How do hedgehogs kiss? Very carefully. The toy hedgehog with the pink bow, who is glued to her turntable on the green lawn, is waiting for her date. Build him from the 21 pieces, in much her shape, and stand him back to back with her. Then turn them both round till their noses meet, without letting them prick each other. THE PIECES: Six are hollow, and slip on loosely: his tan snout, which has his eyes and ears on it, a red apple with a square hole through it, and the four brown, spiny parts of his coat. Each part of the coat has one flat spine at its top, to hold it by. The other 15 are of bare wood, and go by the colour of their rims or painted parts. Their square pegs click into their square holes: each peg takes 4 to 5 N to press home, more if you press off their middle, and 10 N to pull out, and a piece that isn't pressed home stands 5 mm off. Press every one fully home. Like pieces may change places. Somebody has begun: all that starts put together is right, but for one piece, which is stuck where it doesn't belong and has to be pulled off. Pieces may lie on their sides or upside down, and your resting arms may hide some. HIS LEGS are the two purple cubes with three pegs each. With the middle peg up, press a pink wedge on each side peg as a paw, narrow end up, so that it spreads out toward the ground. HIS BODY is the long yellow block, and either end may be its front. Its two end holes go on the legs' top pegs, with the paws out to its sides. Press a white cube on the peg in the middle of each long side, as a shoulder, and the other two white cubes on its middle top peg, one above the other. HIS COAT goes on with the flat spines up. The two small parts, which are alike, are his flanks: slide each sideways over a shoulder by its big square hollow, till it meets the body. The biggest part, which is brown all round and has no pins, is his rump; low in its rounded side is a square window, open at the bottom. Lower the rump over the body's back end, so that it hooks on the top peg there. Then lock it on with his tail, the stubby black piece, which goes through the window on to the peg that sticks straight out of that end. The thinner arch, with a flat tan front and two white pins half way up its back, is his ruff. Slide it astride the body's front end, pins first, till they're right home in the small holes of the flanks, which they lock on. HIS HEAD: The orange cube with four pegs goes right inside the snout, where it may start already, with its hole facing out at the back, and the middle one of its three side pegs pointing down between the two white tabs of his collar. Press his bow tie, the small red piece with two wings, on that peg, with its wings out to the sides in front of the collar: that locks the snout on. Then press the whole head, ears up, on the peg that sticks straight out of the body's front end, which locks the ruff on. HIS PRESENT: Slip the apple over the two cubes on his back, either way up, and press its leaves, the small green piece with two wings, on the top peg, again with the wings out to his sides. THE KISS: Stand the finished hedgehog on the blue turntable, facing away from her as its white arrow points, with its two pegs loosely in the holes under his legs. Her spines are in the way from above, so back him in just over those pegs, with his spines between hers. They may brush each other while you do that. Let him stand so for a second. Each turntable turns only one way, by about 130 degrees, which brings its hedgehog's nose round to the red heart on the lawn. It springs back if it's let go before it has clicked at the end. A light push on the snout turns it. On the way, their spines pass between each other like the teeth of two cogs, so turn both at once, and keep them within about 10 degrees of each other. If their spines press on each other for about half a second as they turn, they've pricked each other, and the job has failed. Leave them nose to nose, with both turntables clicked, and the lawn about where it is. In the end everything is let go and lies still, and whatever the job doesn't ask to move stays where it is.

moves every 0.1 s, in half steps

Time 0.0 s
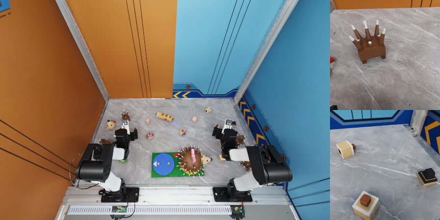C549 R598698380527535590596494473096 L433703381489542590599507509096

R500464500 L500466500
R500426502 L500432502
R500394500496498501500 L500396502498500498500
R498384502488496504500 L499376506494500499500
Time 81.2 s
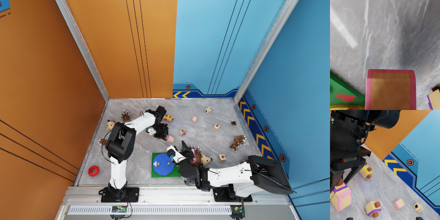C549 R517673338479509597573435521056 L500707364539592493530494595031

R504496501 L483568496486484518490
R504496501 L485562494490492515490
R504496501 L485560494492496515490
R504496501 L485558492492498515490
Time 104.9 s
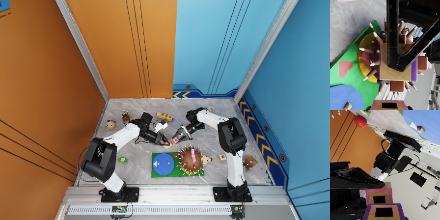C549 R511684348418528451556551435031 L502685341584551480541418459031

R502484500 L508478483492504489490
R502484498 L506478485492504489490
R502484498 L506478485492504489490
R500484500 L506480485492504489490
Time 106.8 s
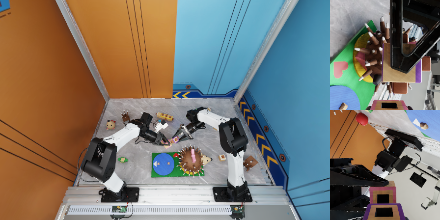C549 R511682347417528451556553436031 L503684341585549479538417460031

L502486488497502494490
L502486488497502494490
L503488490497502494490
L501488490497502494490
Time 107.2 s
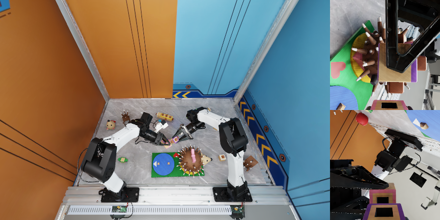C549 R511682347417528451556553436031 L503683340585547479537416461031

L501492492
L499496492
L499498492
L499498494
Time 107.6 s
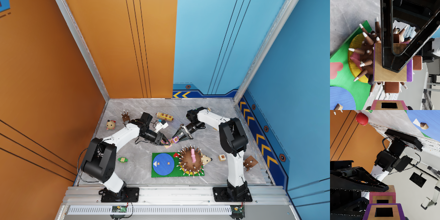C549 R511682347417528451556553436031 L503682340586546478536415461031

L499498494
L503498495
L510498499
L514498502
L512498502
L507498505
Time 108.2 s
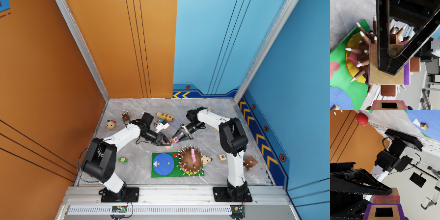C549 R511682347417528451556553436031 L505682339586546477536415462031

L505498507
L503498506
L503498506
L503498506
L503498508
L503498508
L503498506
L503498506
L503498506
L503498506
L503498506
L505500507
L507500509
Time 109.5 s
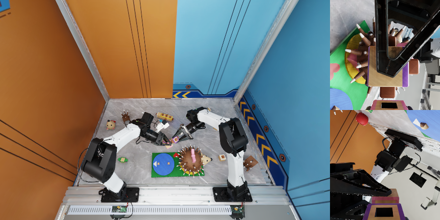C549 R511682347417528451556553436031 L505681340586546478535415461031

L505500507
L505504505
L503506504
L502508502
L502508502
L502506502
L502506502
L502506502
L502506502
L502508502
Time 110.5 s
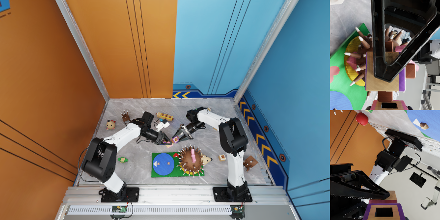C549 R511682347417528451556553436031 L506681341586546478535415461031

L500506502
L500504500
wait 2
R497500496500498500490
R493500491
R490500489500496500490
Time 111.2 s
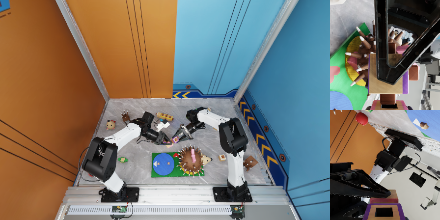C549 R510682347417528451556553436031 L506682341586546478535415461031

R490500487
R490500487500496498490
R492500489
R492500489
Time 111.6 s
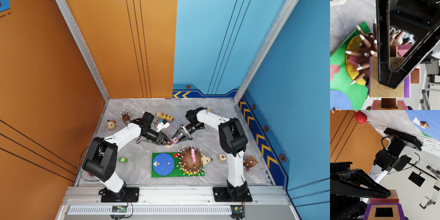C549 R510682346418528450556553437031 L506682341586546477536415462031

R493500491
R495500493
R497502496
R497502496
R497502496
R497502496
R497502496
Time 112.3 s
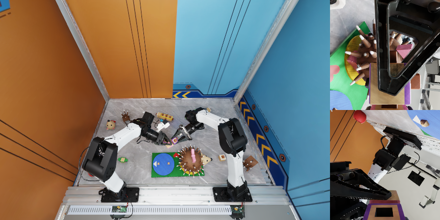C549 R509681346418528450557553437031 L506682341586546477535415462031

hold
hold
hold
hold
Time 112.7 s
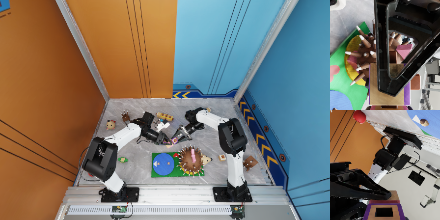C549 R509681346418528450557552436031 L506682341586546477535415462031

R492498485498496500490 L511492521512498496490
R482492472494492503490 L522482541525498493490
R479490464492490503490 L526476555531498490490
R476488457490490503490 L531470564539496489490
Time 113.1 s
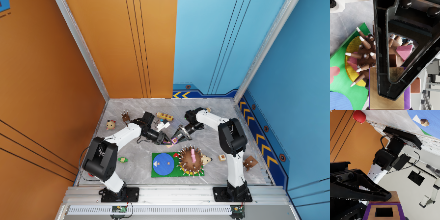C549 R509681345418528449557553437031 L506682341586546478535415461031

R476488457490490503490 L529470565537496489490
R476488459490490503490 L529470563537496489490
R478488459490490503490 L526468561539498487490
R478488459490490503490 L526468561539498487490
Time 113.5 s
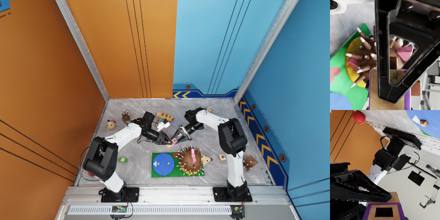C549 R509682345418528449557552437031 L506682341586546478536415462031

R484490470494492503490 L518476542527498492490
R491494479496494503490 L512484529520500495490
R492494483496496503490 L509486523518500496490
R496496488498496502490 L506492513512500498490
R499498492500498502490 L503496506506500499490
R501500496 L500498498502500502490
R502500500502498502490 L497500494500500502490
R505502503504500501490 L494504489496500503490
R505502503 L494504489
R504502501 L497502494
R502500500502498502490 L500500498500500502490
R502500498 L503498504504500499490
L503498504
hold
hold
L503498504
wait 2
L501498504
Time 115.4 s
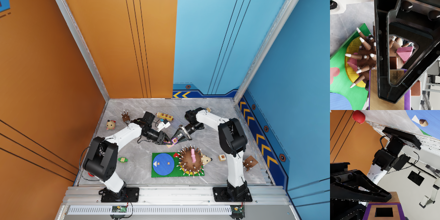C549 R509682345419528449557552437031 L507682341586546478536415462031

hold
hold
hold
hold
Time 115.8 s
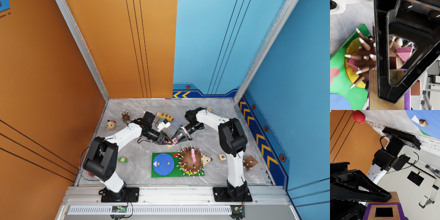C549 R509681345419528449557552437031 L507682341586546478536415461031

R498502500500500500526
R498500500500500500526
R498502500500500500522
R503502506 L497502494
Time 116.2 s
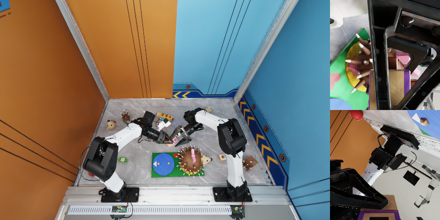C549 R508681344420528448558556441055 L507681342587546479534416458031

R508502513494506497500 L497504490495500505490
R508502513493506495500 L495504491495500505490
R532488524491508495500 L495502493495500505490
R557476535491510493500 L495502493492500503490
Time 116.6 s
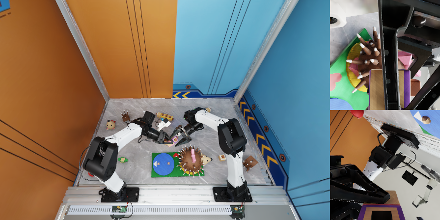C549 R509679344420528447558558443055 L507681343587546480535416458031

R565476536489512491500 L495502491492500503490
R572490539495514478500 L494506489493500505490
R567504533503512463500 L494506489493500505490
R560516542514512454500 L494506489493500505490
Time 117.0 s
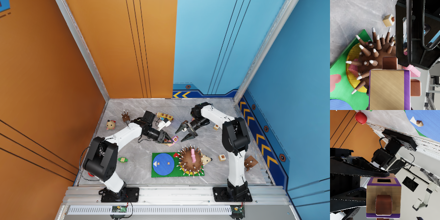C549 R517676349420535452559557443055 L508681343587546480535416457031

R556516553521514449500 L494506489492500503490
R553522565525516448500 L494506489492500503490
R552534574527518446500 L494506489492500503490
R553544580529522446500 L494506487492500503490
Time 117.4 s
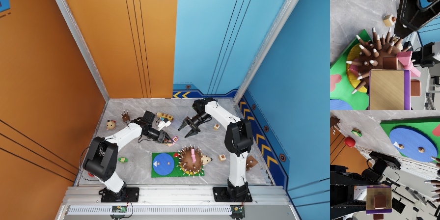C549 R523678356429558460570552451055 L508681343587546480535416457031

R556548583529524446500 L494506487492500503490
R556546587531526447500 L494506487492500503490
R555540593535528449500 L494506487492500503490
R557540595535528449500 L494506487492500503490
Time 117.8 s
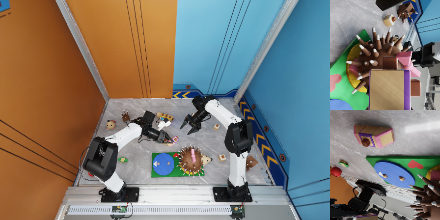C549 R528684364443577473579543457055 L507681343586546480535416458031

R558538597537528449500 L494506487492500503490
R558536601539530448500 L494506489492500503490
R558538603540530450500 L497504490494500503490
R556540601540530450505 L497504492
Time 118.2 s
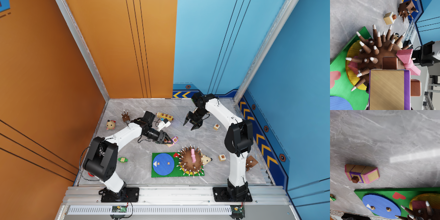C549 R534688374461592491586533460056 L507681342586546479536416459031

R556542603540530452505 L499502494
R557544605542532452500 L497502496
R557546607542532452500 L497502496
R559550609542532452500 L497502496
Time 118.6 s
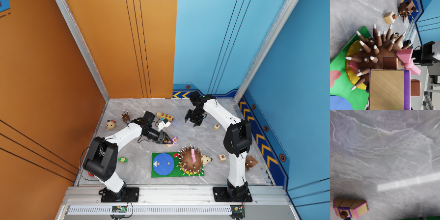C549 R539691382478597507590523462060 L507681342586547479536416460031

R559552607542532452500 L499502496
R561552607544534454500 L499502496
R563548607546534455500 L497502496
R562556597545534458500 L497502496
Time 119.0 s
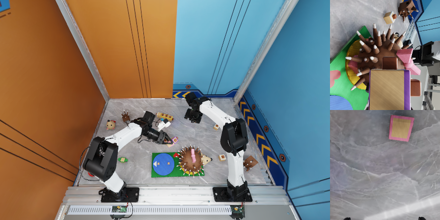C549 R545696394502596527592509462060 L507681342586547479536416460031

R558564587541532460500 L497502496
R552562574538530465500
R545556565531528476500
R540544557526526486500
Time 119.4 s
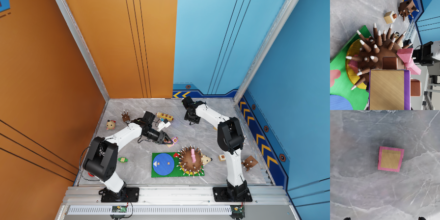C549 R548704400517592536592499460060 L507682342586547479536416460031

R537538551523526493500
R536536544520524495500
R535538538516524496500
R535536534514522496500
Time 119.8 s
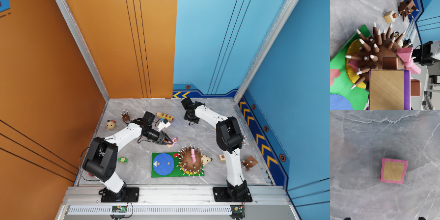C549 R549706404519589540591499459060 L507682341586547479536416460031

R532524528512522496500
R532510524512522498500
R532508524512522498500
R532510524512522498500
R532510524512522498500
R532510524512522498500
R531510522512522498500
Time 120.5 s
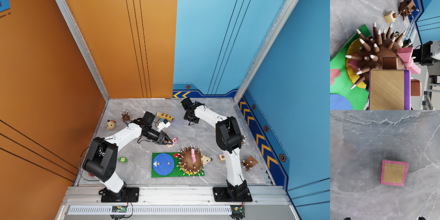C549 R549707404520589541591498459060 L507682341586547479536416460031

R531510522512522498500
R527510521510520499500
R525512519510518501500
R523512519510518501500
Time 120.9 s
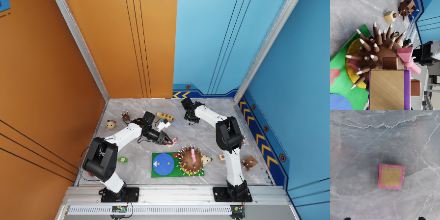C549 R550706405522588542591498458060 L507682341586547479536416460031

R523512517508518501500
R524512517508518501500
R522514515508518501500
R522514515508518501500
R522512515508518501500
R522514515508518501500
R522514515508518501500
R522514515508518501500
R522514515508518501500
R528524525508520501500
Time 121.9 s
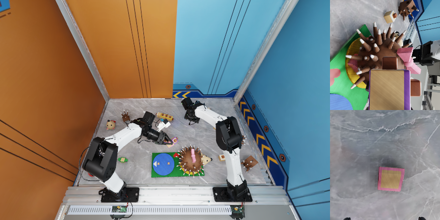C549 R550706405522588543590498457060 L507682341586547479536416460031

R530538530506518501500
R526550531504514501500
R520546530504510501500
R512534529506506501500
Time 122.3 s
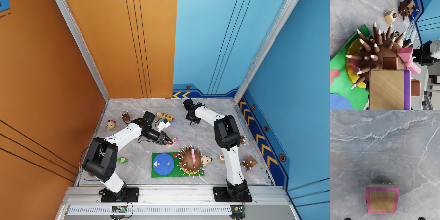C549 R554713409525587542587498452060 L507682341586547479536416460031

R507526525506504503500
R507522521504504501500
R509520519
R508520517
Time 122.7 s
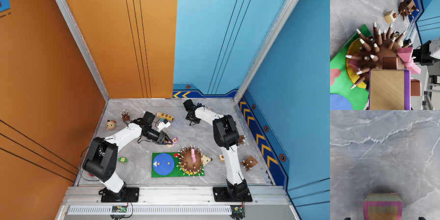C549 R555717411526587542587498450060 L507682341586547479536416460031

R507516519
R507514521
R505508522506502503500
R503504520506502503500
